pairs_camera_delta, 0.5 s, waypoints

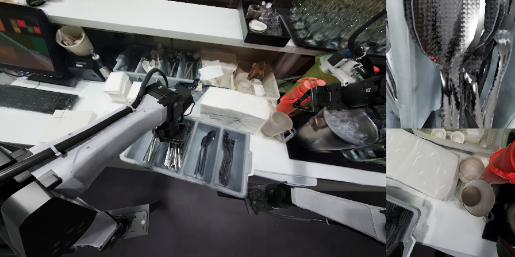R 370 -79 373, -11 1 99, 99 -8 11, 92. L -87 50 489, -7 48 88, 99 13 1, 26. Camera 569, 7 -46 -88

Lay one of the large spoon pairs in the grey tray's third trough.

R: position x=+0 y=+0 z=+0 | L: position x=-1 y=+3 z=+5 rotation rx=+1.0 ry=+0.3 rz=+0.4 grip=+1
